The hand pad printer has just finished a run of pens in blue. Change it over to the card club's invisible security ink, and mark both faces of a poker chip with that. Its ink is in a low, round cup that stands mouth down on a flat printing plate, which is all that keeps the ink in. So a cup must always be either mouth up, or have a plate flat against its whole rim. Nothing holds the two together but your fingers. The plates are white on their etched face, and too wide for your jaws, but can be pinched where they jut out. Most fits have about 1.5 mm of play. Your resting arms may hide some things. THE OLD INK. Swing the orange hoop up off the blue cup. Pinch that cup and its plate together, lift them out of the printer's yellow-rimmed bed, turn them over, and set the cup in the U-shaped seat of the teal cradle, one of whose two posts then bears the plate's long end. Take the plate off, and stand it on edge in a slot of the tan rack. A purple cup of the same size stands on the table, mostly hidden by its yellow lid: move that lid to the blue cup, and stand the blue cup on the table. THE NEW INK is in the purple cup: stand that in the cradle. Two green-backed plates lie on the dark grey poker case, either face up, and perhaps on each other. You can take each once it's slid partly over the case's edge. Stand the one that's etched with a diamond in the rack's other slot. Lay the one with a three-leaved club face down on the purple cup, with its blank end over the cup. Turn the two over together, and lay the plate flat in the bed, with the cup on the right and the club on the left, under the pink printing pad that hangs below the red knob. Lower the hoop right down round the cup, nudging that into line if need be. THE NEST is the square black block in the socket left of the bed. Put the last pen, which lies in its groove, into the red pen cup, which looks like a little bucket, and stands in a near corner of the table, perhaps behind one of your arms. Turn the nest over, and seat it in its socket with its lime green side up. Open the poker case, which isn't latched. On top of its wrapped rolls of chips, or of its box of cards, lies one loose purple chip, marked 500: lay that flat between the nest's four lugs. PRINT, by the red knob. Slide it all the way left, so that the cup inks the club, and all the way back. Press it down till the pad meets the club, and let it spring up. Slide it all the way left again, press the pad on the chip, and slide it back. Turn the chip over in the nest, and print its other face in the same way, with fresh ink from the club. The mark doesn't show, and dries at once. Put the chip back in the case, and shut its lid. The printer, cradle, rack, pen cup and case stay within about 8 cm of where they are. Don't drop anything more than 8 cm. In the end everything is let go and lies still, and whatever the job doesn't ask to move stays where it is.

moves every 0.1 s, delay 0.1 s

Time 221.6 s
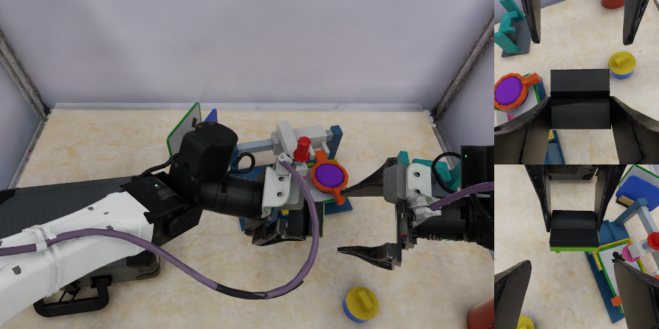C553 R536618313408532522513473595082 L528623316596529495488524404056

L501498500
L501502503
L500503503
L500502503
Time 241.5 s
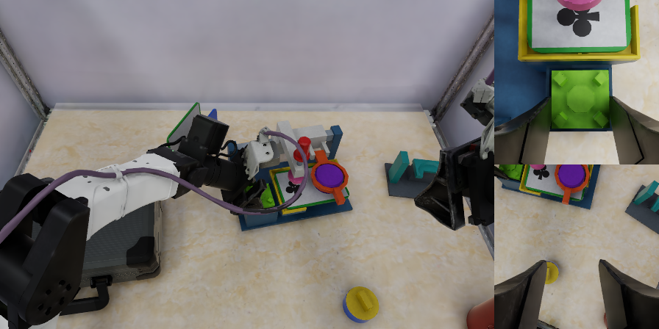C553 R568604319467563570590499543051 L511661351579559517522499403056

L500503501
L500503501
L500503501
L500502501
L500502501
L500503500
L500502500
L500502501
L500502501
L500502501
L500502501
L500502501500500501524
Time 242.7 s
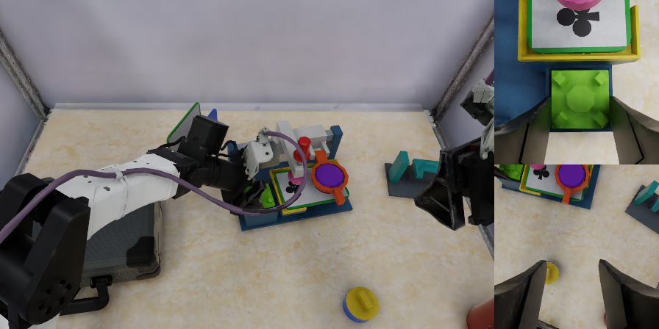C553 R568604319467563570590499543051 L511661351579559517522499402056

L500502501500500501524
L500502500500499501523
L500504508503498502505
L499504509504497502500
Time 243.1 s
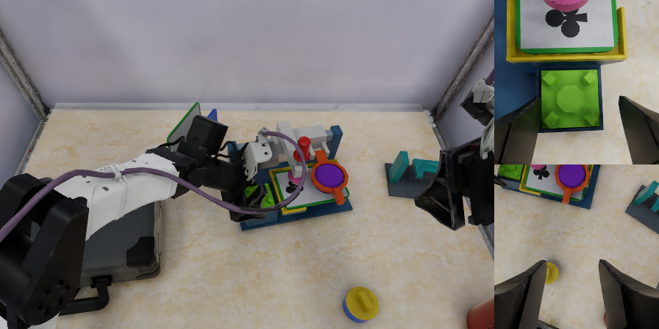C553 R568604319467563570590499543051 L511661348581558513520494402077

L499504509504497503500
L499504510504497503500
L499498510505497503500
L499491509504498503500
L493476509504495503500
L487460508504493503500
L465445505503485505496
L444431502503478506495
L424421494503471505491
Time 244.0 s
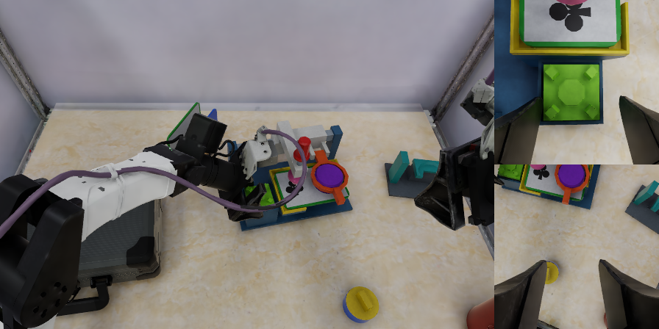C553 R568604319467563570590499543051 L508658349578561516525494403076

L413425483502467505494
L411441471499465505491
L411457463497463505495
L411471456495462505491
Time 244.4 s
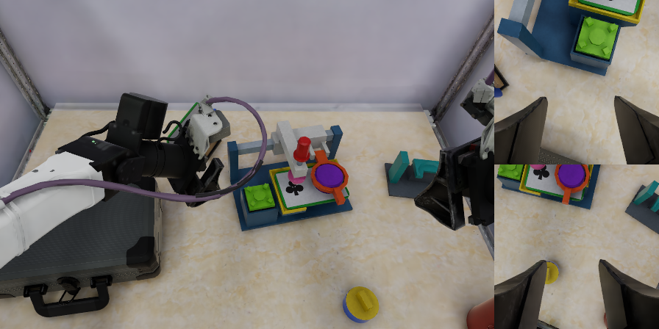C553 R568604319467563570590499543051 L484638345568562541552499415066

L411478451495460504494
L413486446497459503490
L415493441498457502493
L418505437498456502489
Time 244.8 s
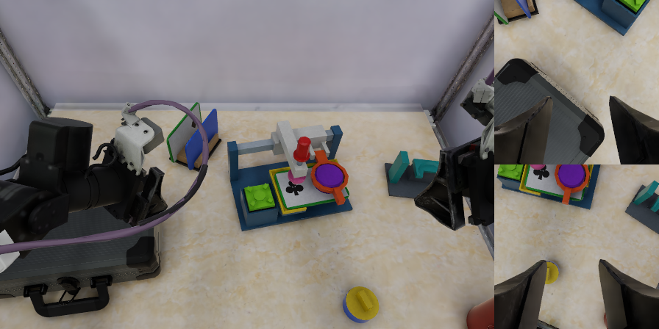C553 R568604319467563570590499543051 L459632330548564560579499439056

L420512436498455501493
L424524436499453500489
L426534435499451500493
L437542446499456500492
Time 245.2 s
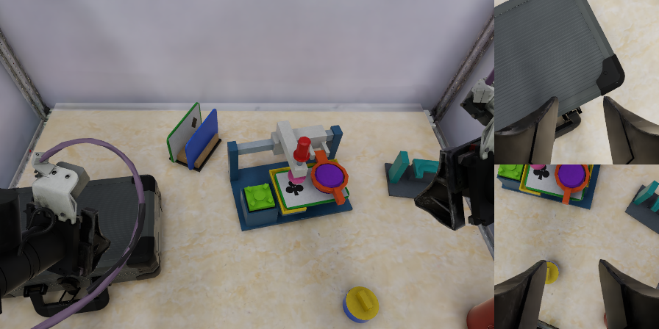C553 R568604319467563570590499543051 L437636311520562576597498475043

L445544457499461500500
L461541479499472500500
L474539493498481501500
L485526503500489501500
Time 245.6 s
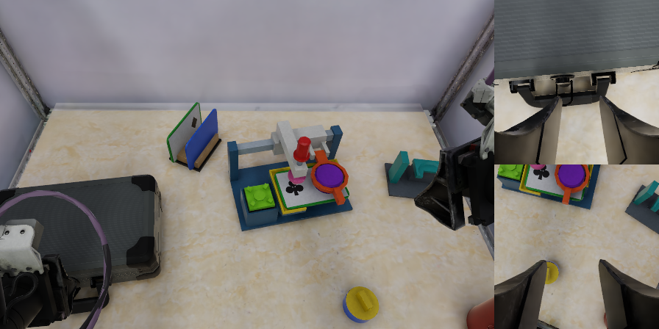C553 R568604319467563570590499543051 L423651298495563577600497509038

L490512509504493502500
L492498510506495502500
L492492508506495502500
L493490506505496502500
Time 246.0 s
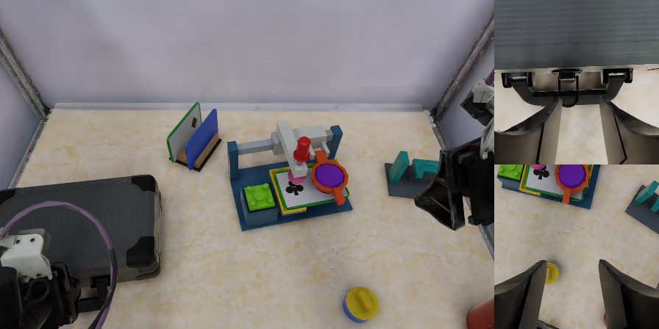C553 R568604319467563570590499543051 L422658299492565576599497512038

L493491504504496502500
L493493503503496502500
L493493502503496502500
L494494501503496501500
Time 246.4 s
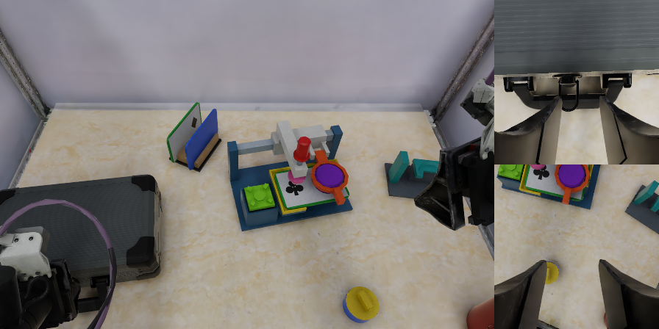C553 R568604319467563570590499543051 L422658300491564577599498513038

L495494501502497501500
L497495501
L499496501
L500496501
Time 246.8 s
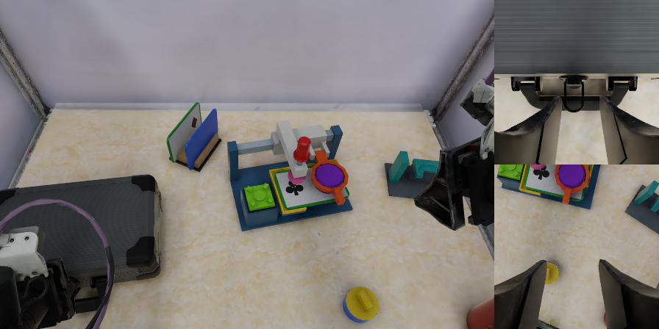C553 R568604319467563570590499543051 L420657300488563577599499516038

L501496501
L501496501
L501496501
L501496501
L501496501
L501497501
L501498500
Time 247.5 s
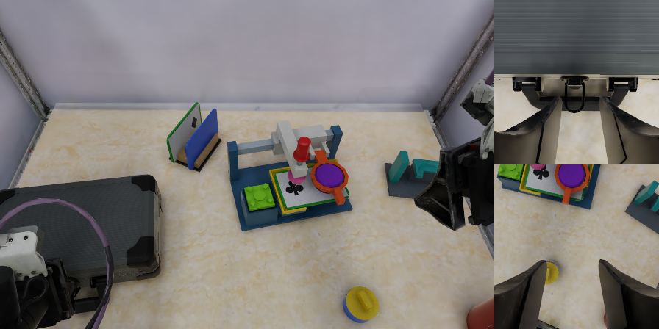C553 R568604319467563570590499543051 L420657300488562577599499517038

hold
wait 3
L500504502
L499508504501501500500
L498512506501501501494
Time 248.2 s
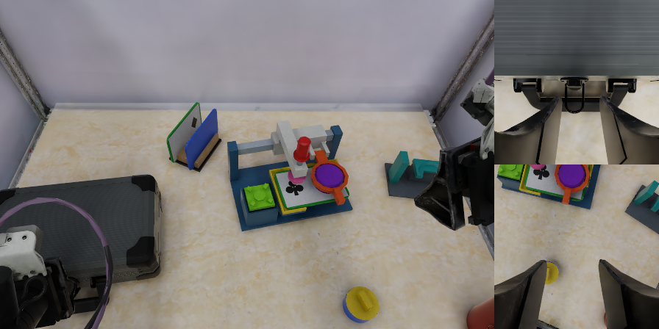C553 R568604319467563570590499543051 L420656300488561578599498517038

L497516508501501501494
L497522506
L497524505498502502500
L498522504499502502500
